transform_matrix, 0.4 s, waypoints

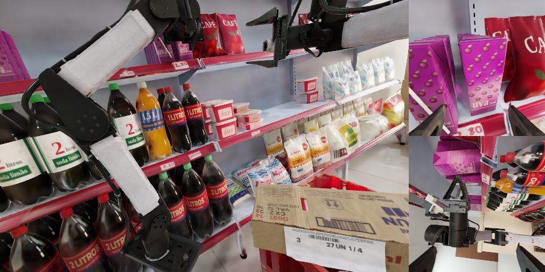R 325 75 903, -22 97 10, 0 10 -99, 91. L 309 287 978, 79 62 2, 62 -78 -5, 73. Camera -210 -28 813, 83 48 -28, 45 -88 -19
right matrix: 0.976 0.004 -0.217 0.325 0.216 0.105 0.971 0.075 0.027 -0.994 0.101 0.903; gripper: 0.091
left matrix: 0.014 0.619 0.785 0.309 -0.055 -0.784 0.618 0.287 0.998 -0.052 0.023 0.978; gripper: 0.073

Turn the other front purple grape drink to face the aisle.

right matrix: 0.976 0.002 -0.217 0.325 0.216 0.103 0.971 0.075 0.024 -0.995 0.101 0.902
left matrix: -0.029 0.506 0.862 0.247 0.031 -0.861 0.507 0.316 0.999 0.041 0.009 0.980; gripper: 0.074
